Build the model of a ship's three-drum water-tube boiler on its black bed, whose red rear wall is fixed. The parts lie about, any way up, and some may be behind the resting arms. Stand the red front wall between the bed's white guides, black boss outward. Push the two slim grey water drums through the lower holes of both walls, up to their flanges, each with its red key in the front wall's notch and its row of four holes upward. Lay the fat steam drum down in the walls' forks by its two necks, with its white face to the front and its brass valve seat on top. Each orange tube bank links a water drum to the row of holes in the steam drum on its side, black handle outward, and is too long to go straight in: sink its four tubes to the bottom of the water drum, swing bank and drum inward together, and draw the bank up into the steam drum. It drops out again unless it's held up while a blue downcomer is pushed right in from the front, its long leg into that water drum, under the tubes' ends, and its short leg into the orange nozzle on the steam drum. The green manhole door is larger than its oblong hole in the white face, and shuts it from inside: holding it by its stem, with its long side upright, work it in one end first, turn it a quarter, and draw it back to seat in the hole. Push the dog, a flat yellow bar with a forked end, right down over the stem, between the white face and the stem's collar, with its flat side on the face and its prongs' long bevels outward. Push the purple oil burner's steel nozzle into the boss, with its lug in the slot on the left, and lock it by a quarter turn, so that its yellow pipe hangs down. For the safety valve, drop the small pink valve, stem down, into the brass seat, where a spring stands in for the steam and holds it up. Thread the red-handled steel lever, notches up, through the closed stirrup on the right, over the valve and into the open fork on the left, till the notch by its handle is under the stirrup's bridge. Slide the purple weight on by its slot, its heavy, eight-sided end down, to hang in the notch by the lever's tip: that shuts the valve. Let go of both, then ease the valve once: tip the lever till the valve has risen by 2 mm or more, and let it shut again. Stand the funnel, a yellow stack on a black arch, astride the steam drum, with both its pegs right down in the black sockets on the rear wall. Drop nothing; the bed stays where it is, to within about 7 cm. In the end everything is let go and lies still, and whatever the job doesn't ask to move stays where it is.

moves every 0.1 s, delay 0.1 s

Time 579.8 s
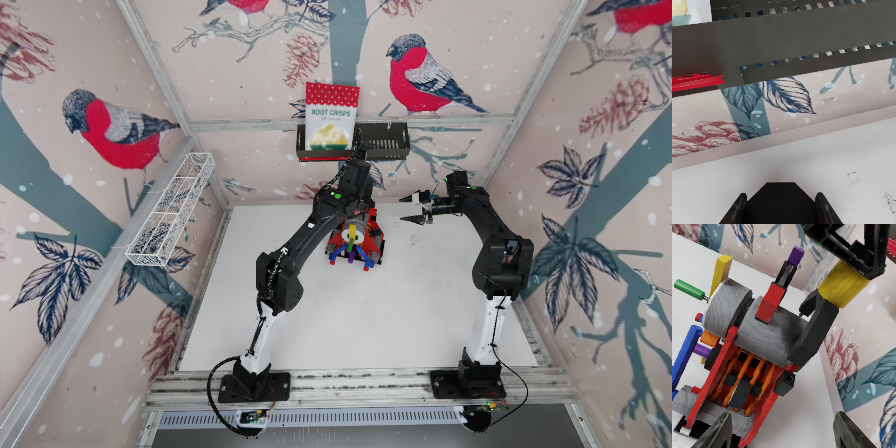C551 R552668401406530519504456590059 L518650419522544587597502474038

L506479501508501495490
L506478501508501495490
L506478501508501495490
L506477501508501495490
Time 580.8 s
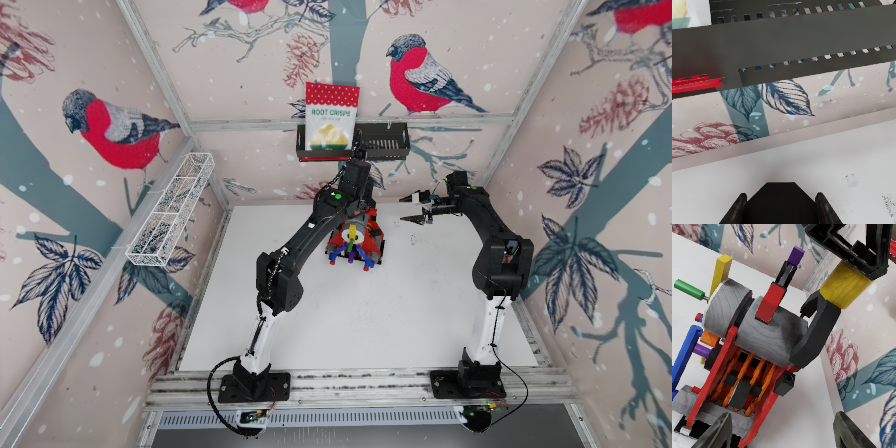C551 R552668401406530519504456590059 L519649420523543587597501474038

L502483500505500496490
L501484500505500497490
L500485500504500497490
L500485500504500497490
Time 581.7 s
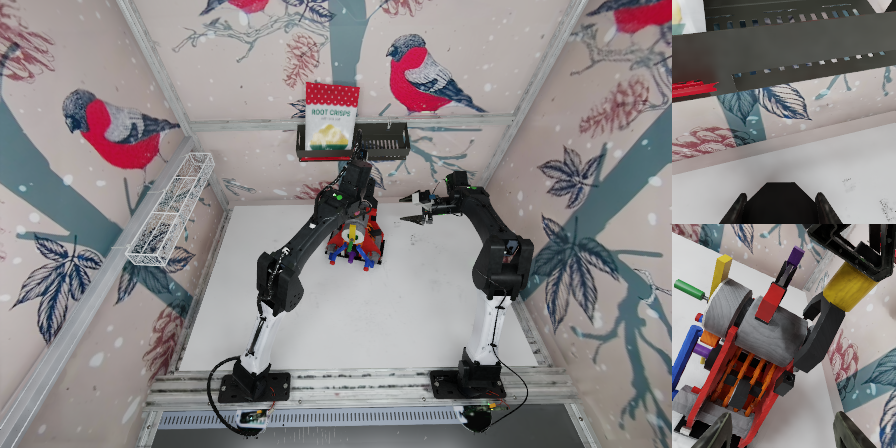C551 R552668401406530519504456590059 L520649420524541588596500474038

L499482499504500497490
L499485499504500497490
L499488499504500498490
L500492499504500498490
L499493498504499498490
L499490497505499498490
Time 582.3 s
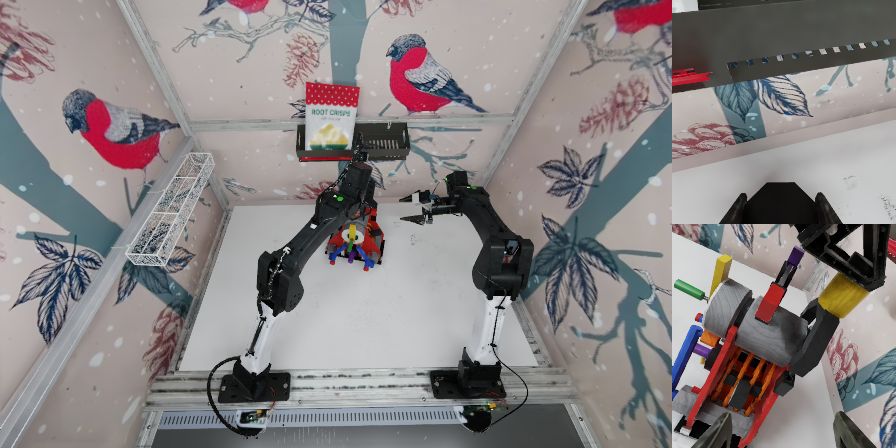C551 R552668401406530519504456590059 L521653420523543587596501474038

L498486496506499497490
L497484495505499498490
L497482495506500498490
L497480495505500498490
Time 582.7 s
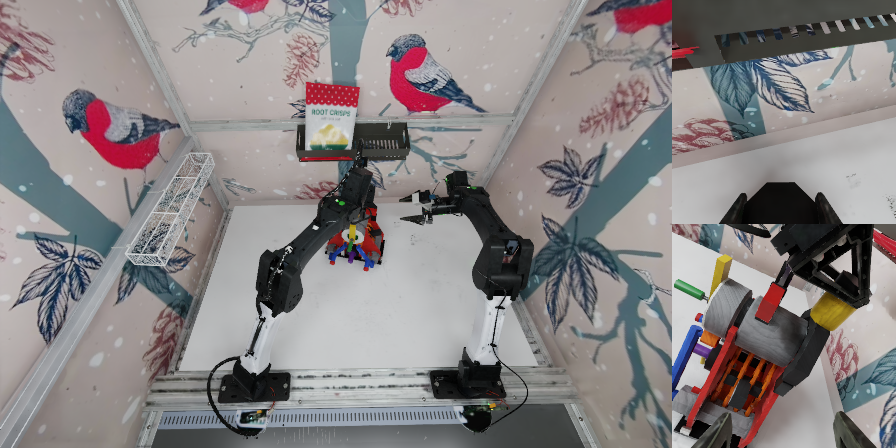C551 R552668401406530519504456590059 L521657421523542588597501474038

L497480496505500498490
L497480496504500498490
L497480496504500498490
L497480496504500498490
L497480496504500498490
L497480496504500498490
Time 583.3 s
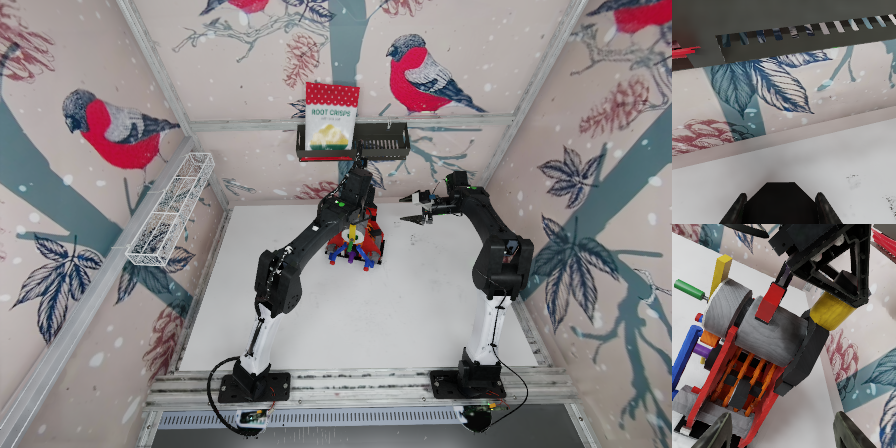C551 R552668401406530519504456590059 L521657420523542588597501474038

L498480497504500498490
L498480497504500499490
L498480497504500499490
L498480497504500498490
L498480497504500498490
L497480497504500498490
L497480497504500498490
L498480497504500498490
L498480497504500498490
L498480497504500498490
L498480497504500498490
L498480497504500498490
L498480497504500498490
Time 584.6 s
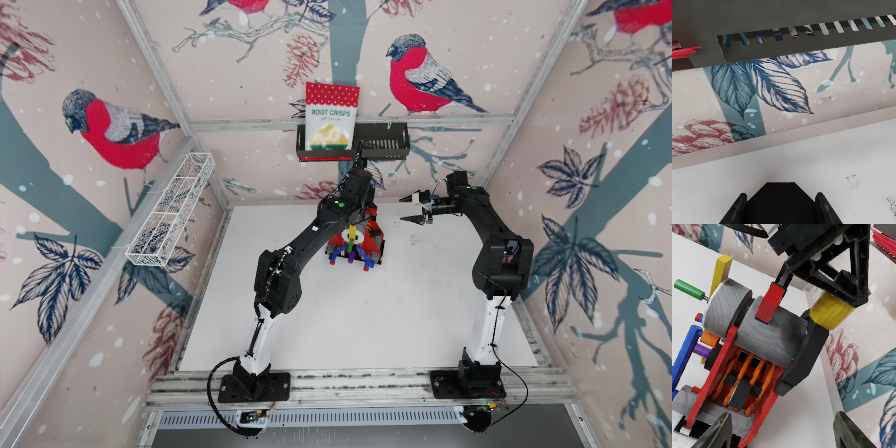C551 R552668401406530519504456590059 L521657420523541588597501474038

L498482497503500499490
L498486498
L499493500
L500498501
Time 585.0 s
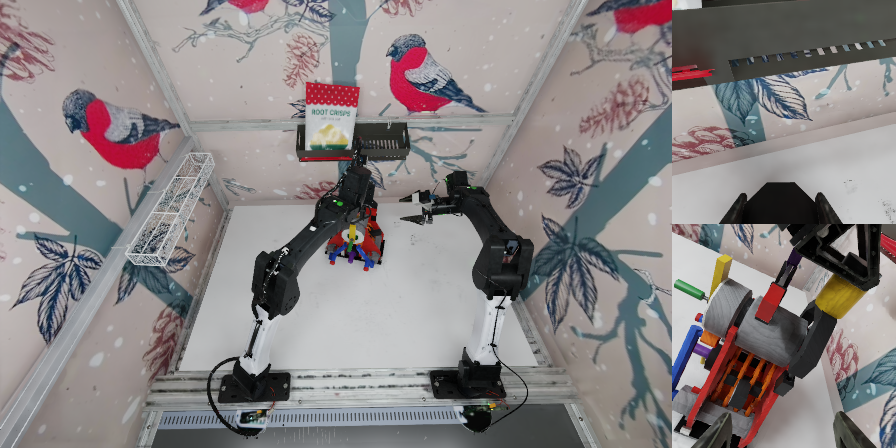C551 R552668401406530519504456590059 L520652419524539589596501474038

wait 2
L499501501
L500504501
L500507501
L500509501
L500510501
L499508501
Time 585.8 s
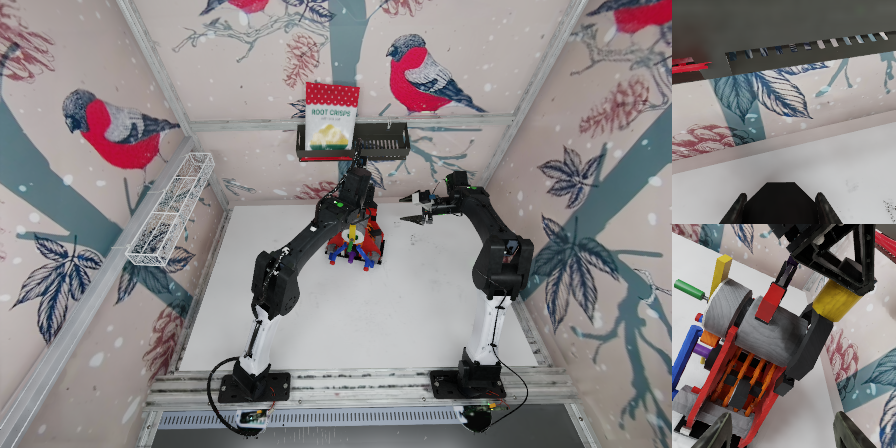C551 R552668401406530519504456590059 L520654419524539589596501474038

L499508501
L499509500
L500507500
L499504500
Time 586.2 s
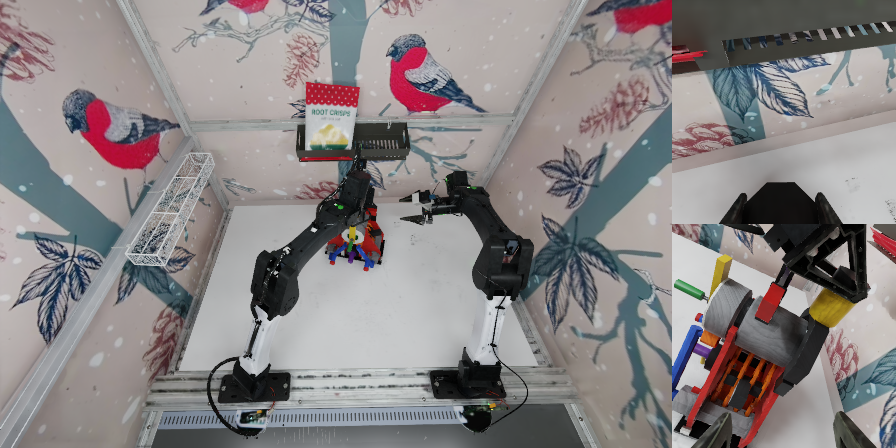C551 R552668401406530519504456590059 L520656419524539589596501474038

hold
hold
hold
L499501500500499500520
L499501500500499500520
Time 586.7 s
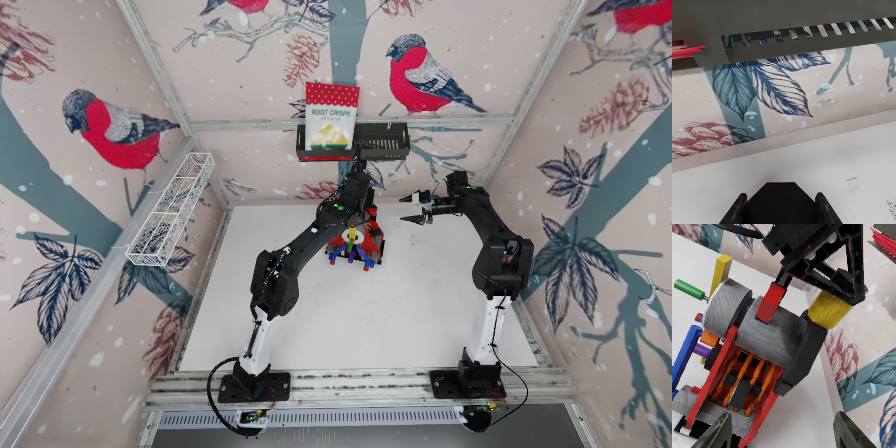C551 R552668401406530519504456590059 L520657419524538589596501474040

L499501500500499500515
L500505500
L500509500
L500511501497500501500
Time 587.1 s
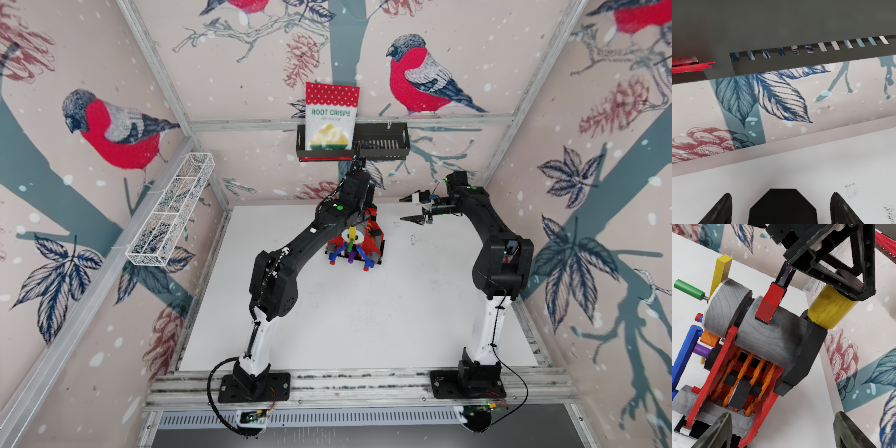C551 R552668401406530519504456590059 L520654419524536590597500474056

L499505495497500502500
L497499490497500502500
L496492483497500502500
L494489479496500502500
L492494481496499502500
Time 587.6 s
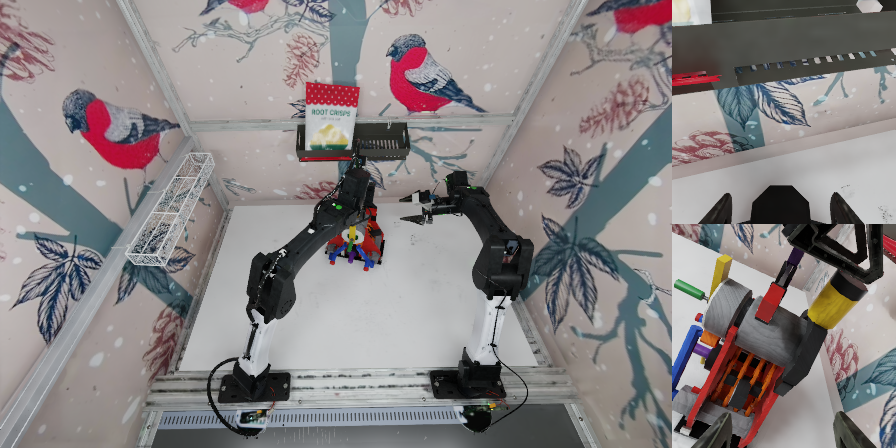C551 R552668401406530519504456590059 L520649416525534591596499474056

L491503486494498501500
L479509490492496496500
L468511492489494489500
L452514484484491478500
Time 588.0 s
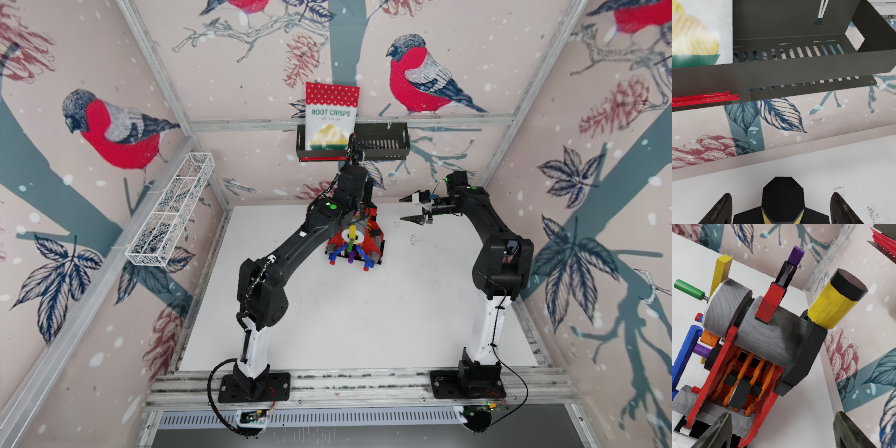C551 R552668401406530519504456590059 L518641412526531591597497474056

L437512479481488468500
L436526470475487462500
L444540463471487459500
L458560459467489460500
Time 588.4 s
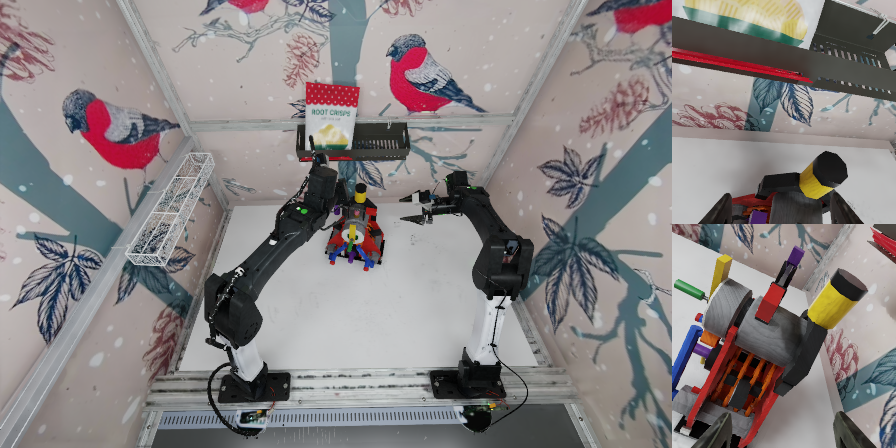C551 R552668401406530519504456590059 L498640405523536590595471487056

L467574457463489462500
L474574459464489465500
L477566461466489468500
L482554466472490473500
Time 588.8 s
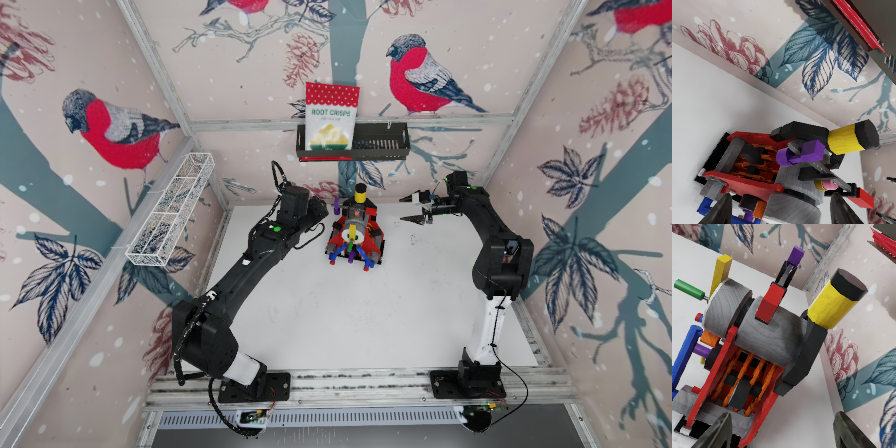C551 R552668401406530519504456590059 L482655391529552580575435515056

L484544470476490478500
L489536477480493483500
L492532483483494487500
L495527489486496492500
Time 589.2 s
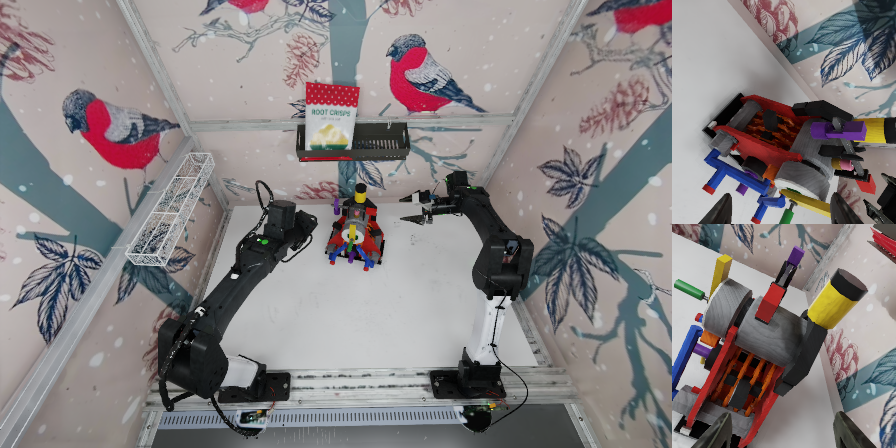C551 R552668401406530519504456590059 L476662383534558574558425532056

L498524493489498496500
L499521495490499498500
L498521496491499499500
L498521496491499500500
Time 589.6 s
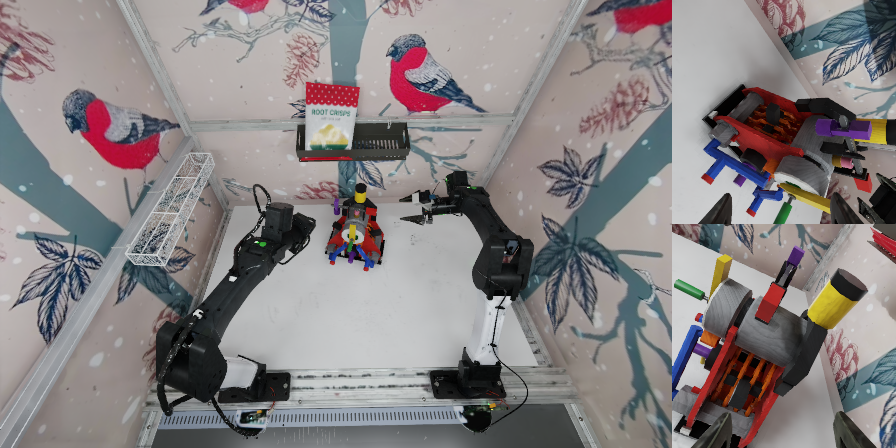C551 R552668401406530519504456590059 L476664382536559573553423536056

L497521496491499500500
L497521496492500501500
L497521496492500501500
L497520496492500501500
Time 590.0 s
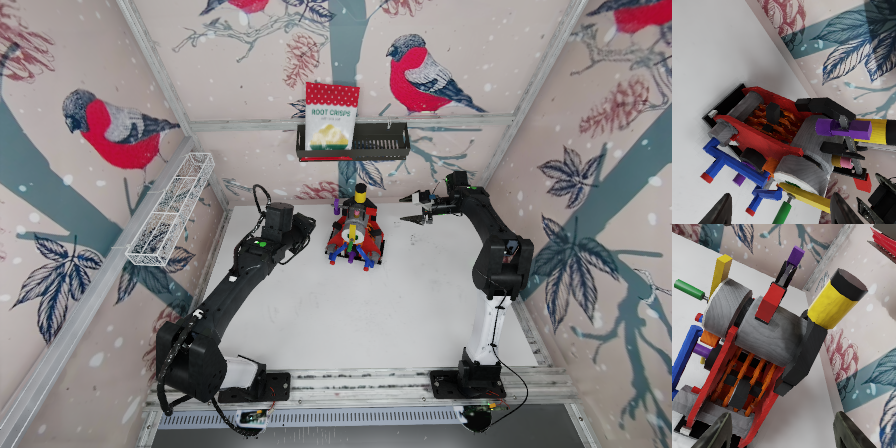C551 R552668401406530519504456590059 L476664382536559573553423536056

L497520497492500501500
L497519497492500501500
L497519497492500501500
L497519497492500501500
L497519497492499501500
L497520497492499501500
L498518497493500501500
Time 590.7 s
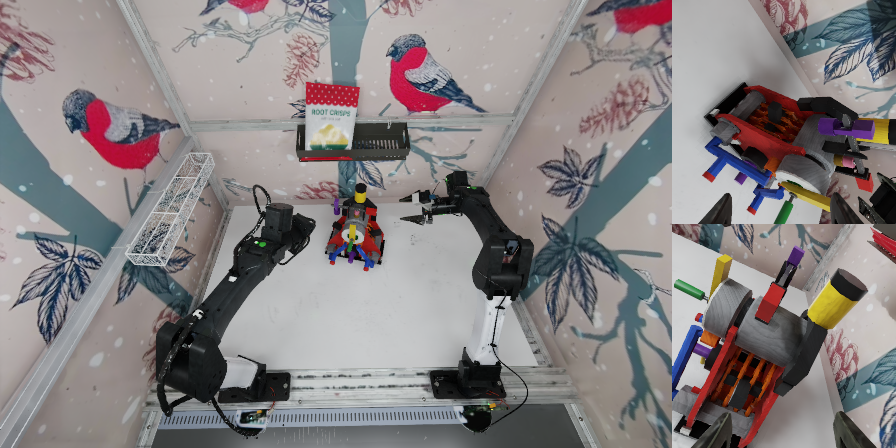C551 R552668401406530519504456590059 L476664381536559572553423537056

L498517498493500501500
L499517498493500501500
L498517498493499501500
L499517498493499501500
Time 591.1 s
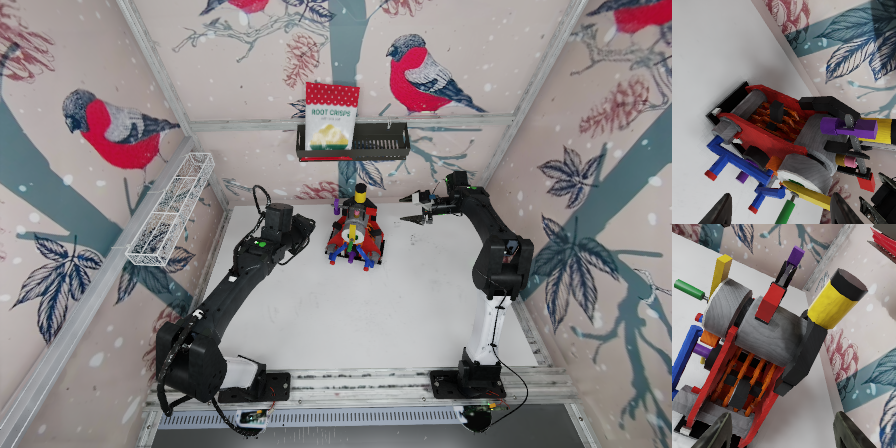C551 R552668401406530519504456590059 L475665381536560572553424538056

L499516499494499501500
L499516499494500501500
L499516499494500500500
L499516499494500500500
L499516499494499501500
L499517494497499502500
L499518489500499503500
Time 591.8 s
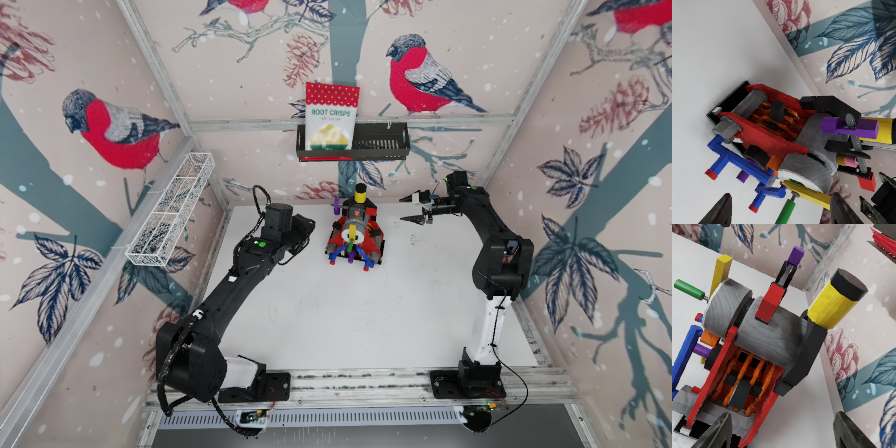C551 R552668401406530519504456590059 L475665381536560571553424538056

L504530481503499504490
L509536478507499505490
L515551476510499505476
L517559478512498505481
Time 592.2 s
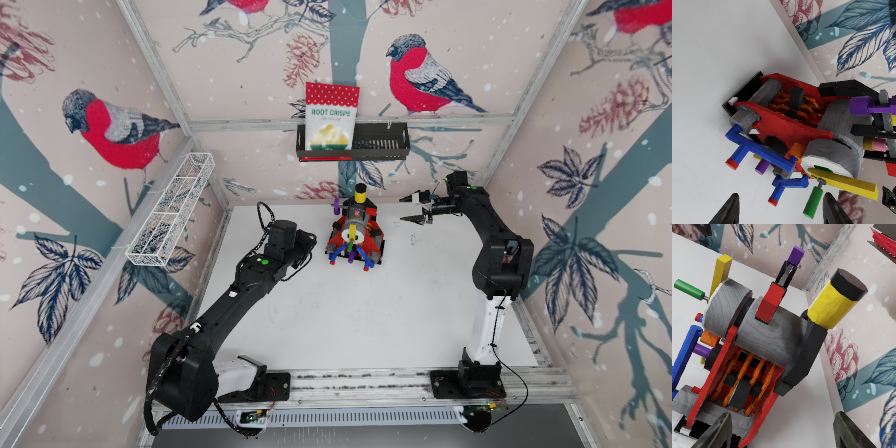C551 R552668401406530519504456590059 L476673374535560572555425536047

L518562483513496504470
L519558488515495502480
L519549497517494501482
L518546501518494501492
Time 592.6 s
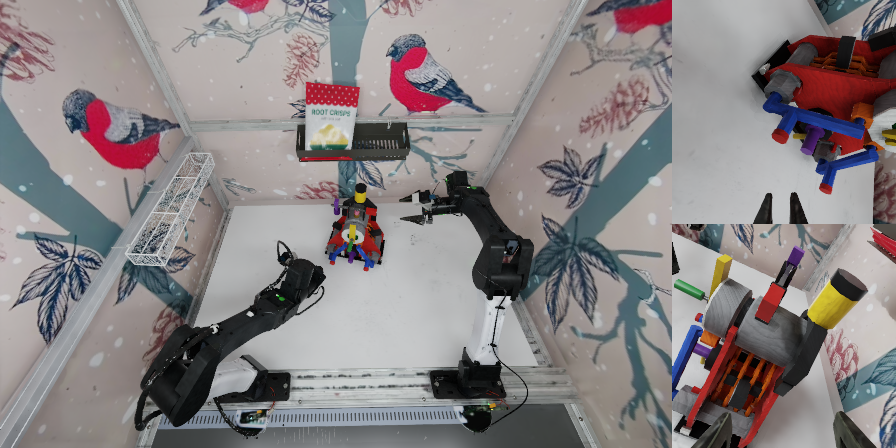C551 R552668401406530519504456590059 L483699362533557576563427527004

L515528512518494500500
L512512521519494499500
L510495532516495497500
L508491536512496498500
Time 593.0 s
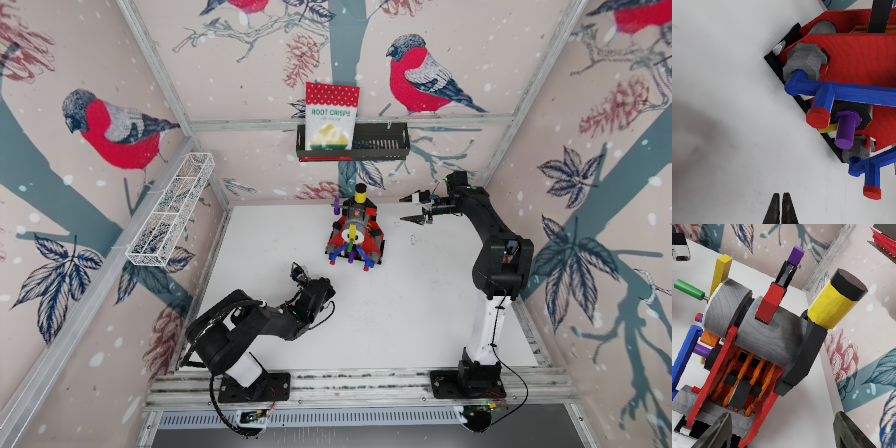C551 R552668401406530519504456590059 L488713361531550581565427521000

L508491533507498499500
L506494528505498500500
L503504515
L501511506498500503500
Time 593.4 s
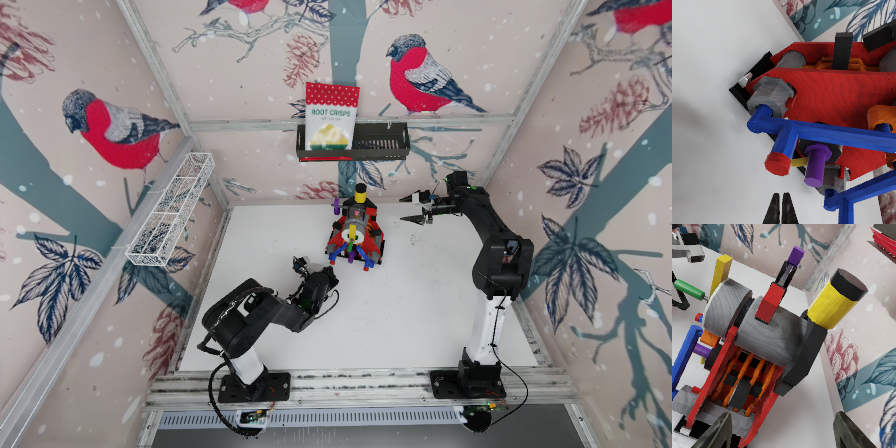C551 R552668401406530519504456590059 L491708371530538588561422514000

L500513503497500503500
L500512503497500503500
L500512503497500503500
L500512503497500503500
L500512503497500503500
L500512503497500503500
L499512502497500503500
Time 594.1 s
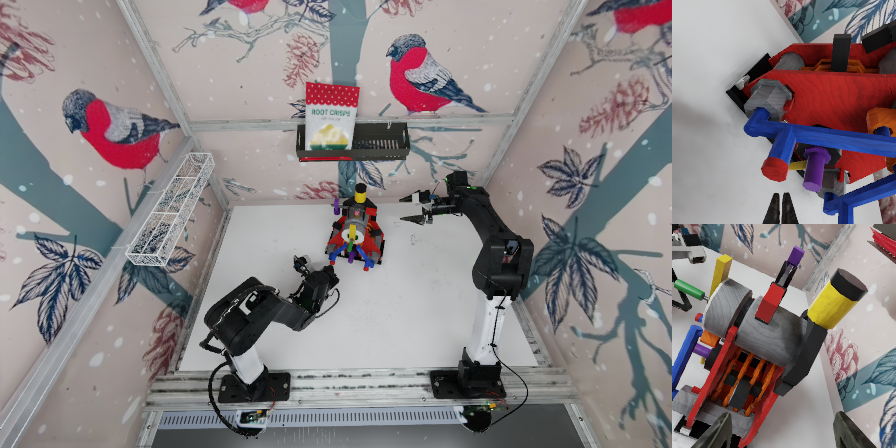C551 R552668401406530519504456590059 L492708372529538588561422514000

L499510500498500502500
L499507499
L500504499
L500503499
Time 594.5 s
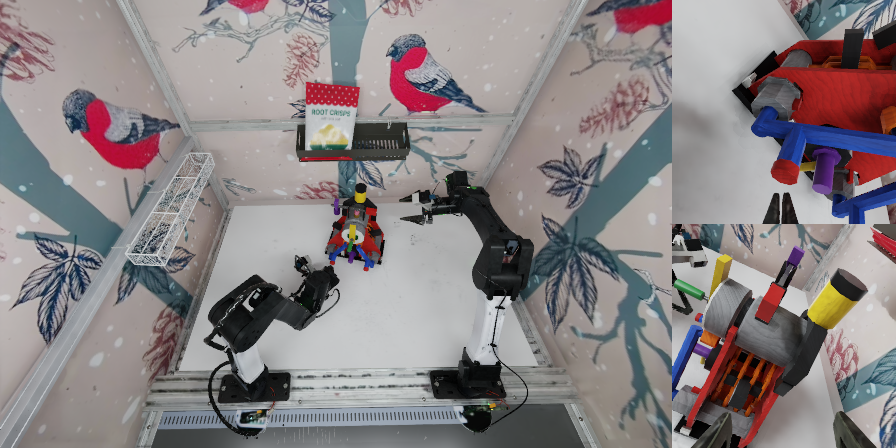C551 R552668401406530519504456590059 L491710372529540587562423515000

L500502499
L500502499
L500502499
L500502499
L500502499
L499502499
L500502499
L499502499
L500502499
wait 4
L500501503
L501500506
L502499510
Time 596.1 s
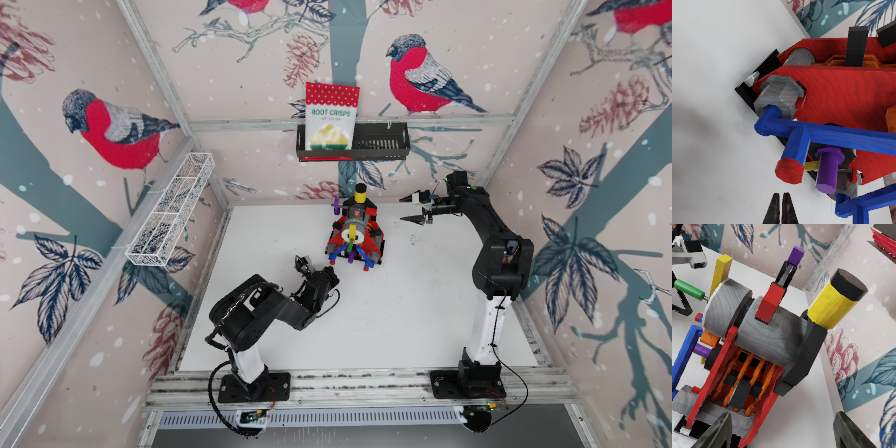C551 R552668401406530519504456590059 L491711372528541587563424515000

L503497513
L503497513
L502499511
L501499507
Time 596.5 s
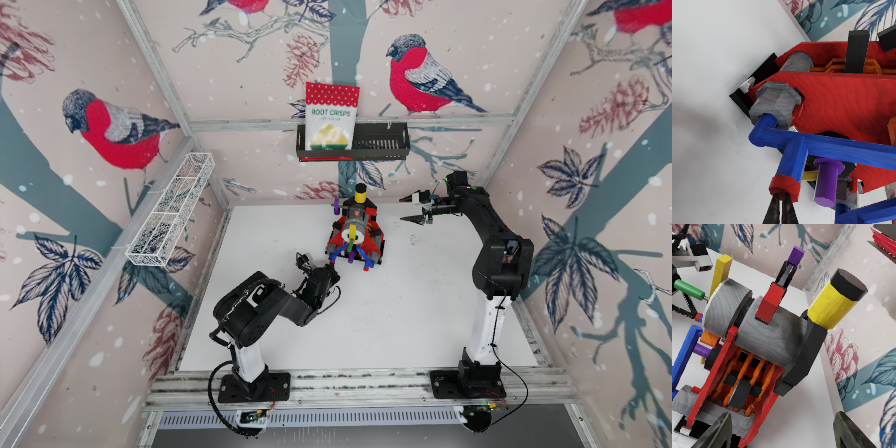C551 R552668401406530519504456590059 L492711375528540587563423515000

L501499505
L500499504
L500499504
L500499504
L500498504
L500498504
L500498504
L498497496
L497496487
L493491475500500500530
L490486462500500500530
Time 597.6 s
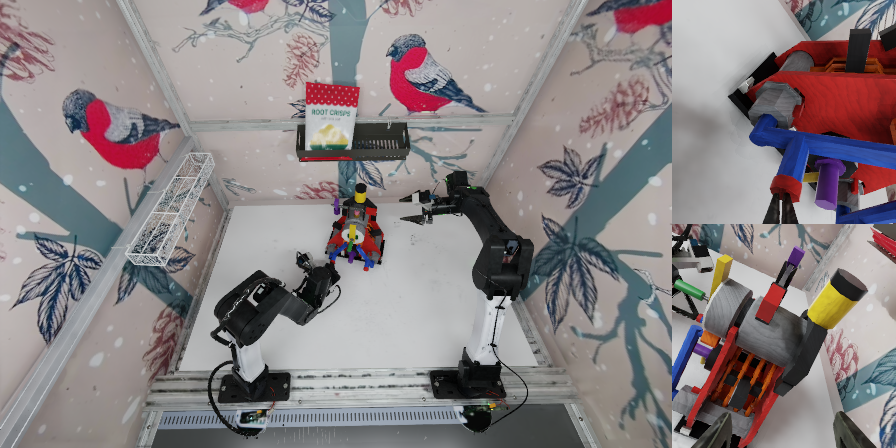C551 R552668401406530519504456590059 L492711375529541587563424515004

L489477459500499500540
L488473462500498500531
L487478469498497500522
L485486473497497502507
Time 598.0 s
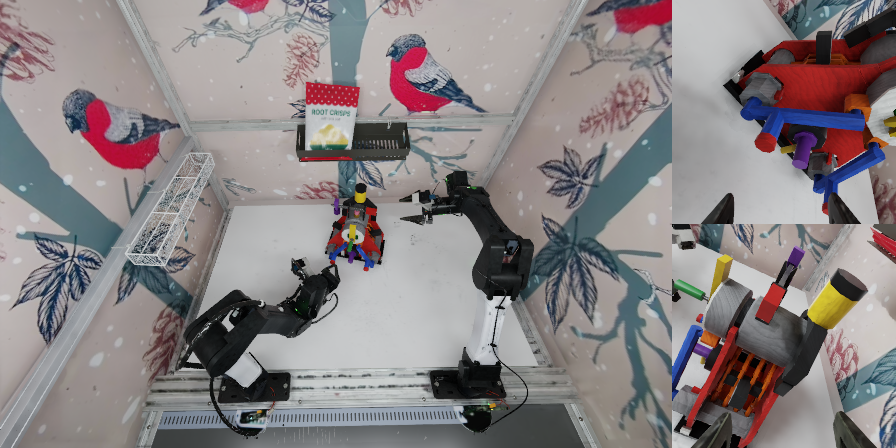C551 R552668401406530519504456590059 L491701365531537587562422511057

L486498478495497503500
L488505481495497504500
L490510485495498504500
L491510489496498503500
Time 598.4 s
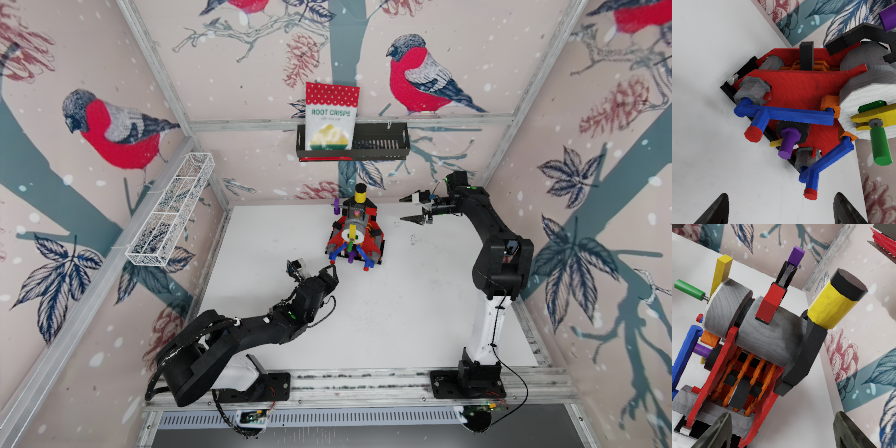C551 R552668401406530519504456590059 L489696360531538588562422512060

L492509491497498502500
L493507493498498501500
L494505493
L494504493
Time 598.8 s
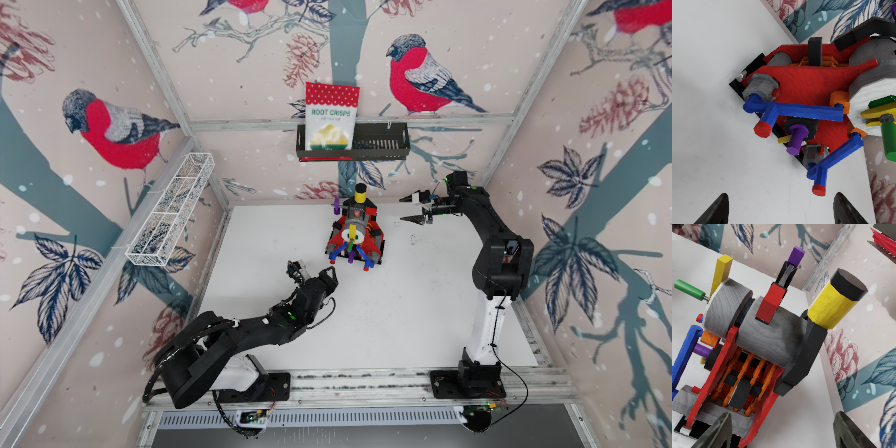C551 R552668401406530519504456590059 L488697360529540587563424514060

L494504493
L494504493
L495503493
L495504493
L494503494
L494503494
L495503494
L495503493
L495503493
L494503494
L495503494
L495503494
L495503493
L494503494
L494503494
L494503494
L495503493
L495503493
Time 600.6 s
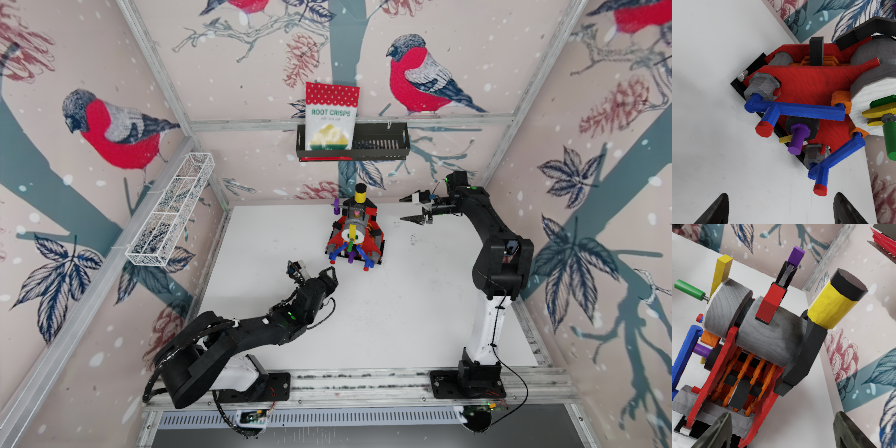C551 R552668401406530519504456590059 L488697359529540587563424514060

L496503495
L497502496
L497502496
L497502496
L497502496
L497502496
L497502496
L497502497
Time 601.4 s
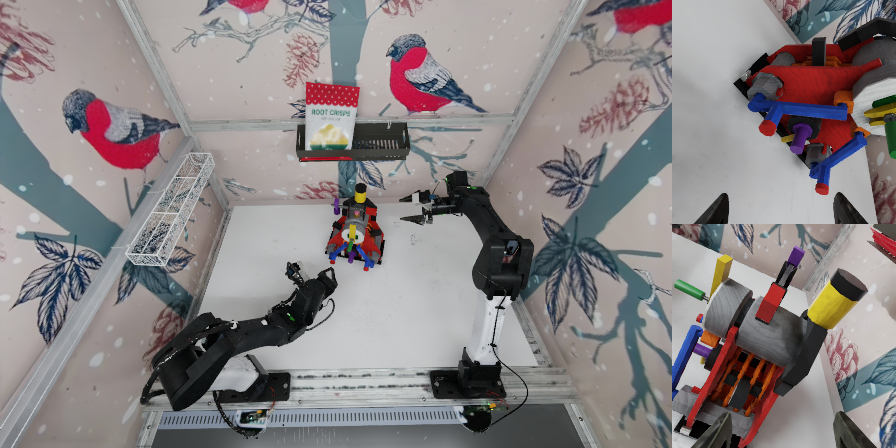C551 R552668401406530519504456590059 L487698359529541587563424515060

L498501498
hold
hold
hold
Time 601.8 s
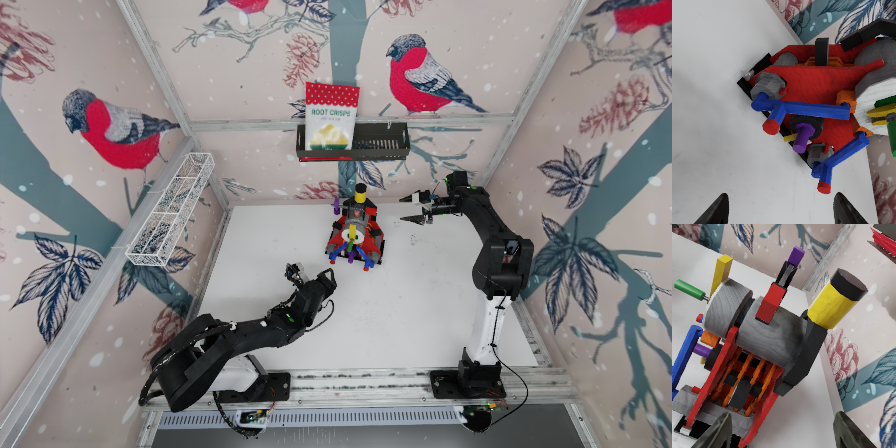C551 R552668401406530519504456590059 L487698358528541587563424515060

hold
hold
hold
hold
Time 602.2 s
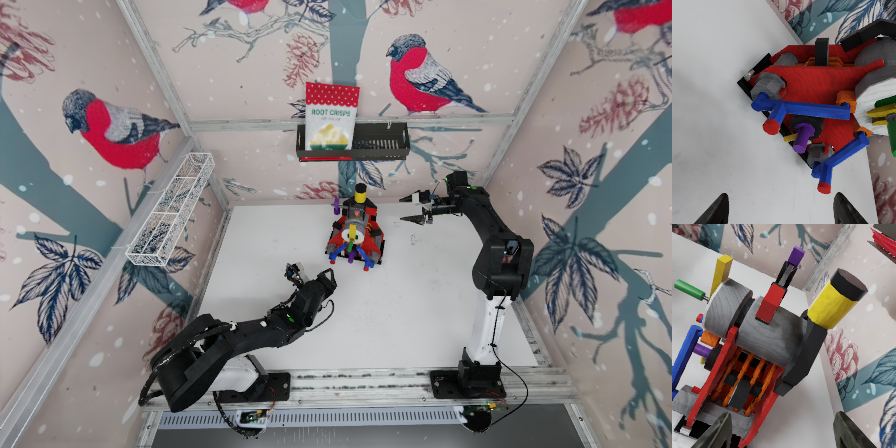C551 R552668401406530519504456590059 L487698358528541587563424515060

done
